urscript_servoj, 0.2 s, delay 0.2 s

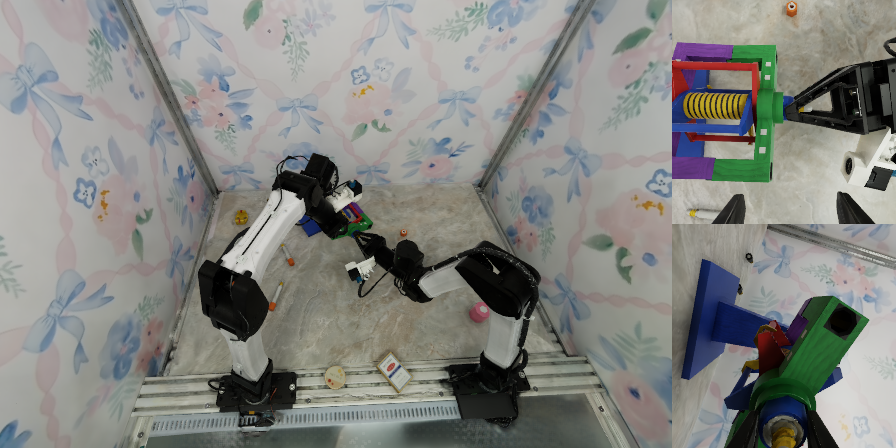R joints 39 112 42 66 -3 -106, 384 16 148, 74 67 -6, -13 24 96, 28. L joints -26 102 106 -68 15 28, 359 81 249, 26 -42 -87, -85 -52 0, 54. Camera -123 113 859, 62 -3 -78, -5 -100 1
servoj([0.6798, 1.9464, 0.7316, 1.1510, -0.0471, -1.8480]) # right
rq_move(179) # right
servoj([-0.4582, 1.7863, 1.8448, -1.1818, 0.2622, 0.4960]) # left
rq_move(109) # left

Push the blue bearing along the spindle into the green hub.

servoj([0.6726, 1.9697, 0.7439, 1.1731, -0.0621, -1.8572]) # right
rq_move(255) # right
